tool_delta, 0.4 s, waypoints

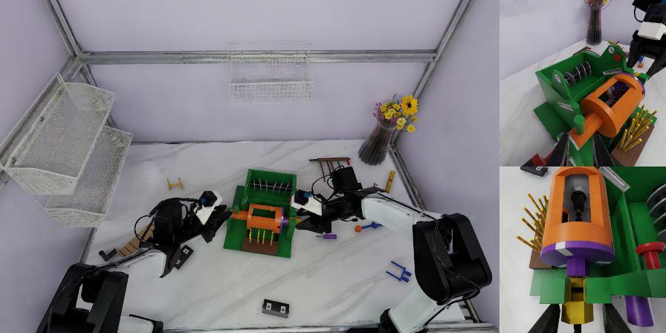R 157 784 438, -72 69 11, 16 0 99, 38. L -68 731 437, 76 26 59, 61 3 -79, 23. Camera 878, 0 77 64, 100 0 0

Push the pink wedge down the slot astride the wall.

R495497454501497502501 L500500500500500500501
